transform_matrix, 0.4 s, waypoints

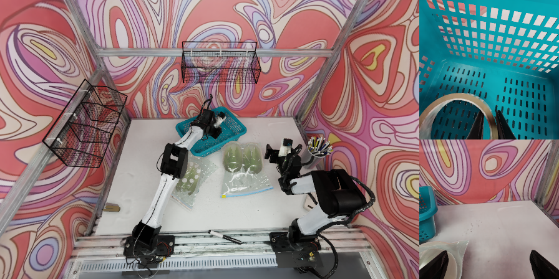R 406 -302 127, 99 -5 -16, -6 -100 -4, 90. L 593 -19 42, 47 -55 -69, -74 -67 2, 12. Camera -141 67 862, 63 -2 -77, -3 -100 1
right matrix: 0.161 -0.059 0.985 0.406 -0.047 -0.998 -0.053 -0.302 0.986 -0.037 -0.163 0.127; gripper: 0.090
left matrix: 0.476 -0.741 0.473 0.593 -0.500 -0.671 -0.547 -0.019 0.723 0.023 -0.690 0.042; gripper: 0.012

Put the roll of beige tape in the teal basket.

right matrix: 0.161 -0.059 0.985 0.406 -0.047 -0.998 -0.052 -0.302 0.986 -0.038 -0.163 0.127
left matrix: 0.464 -0.749 0.473 0.598 -0.496 -0.662 -0.563 -0.024 0.734 0.027 -0.678 0.025; gripper: 0.000
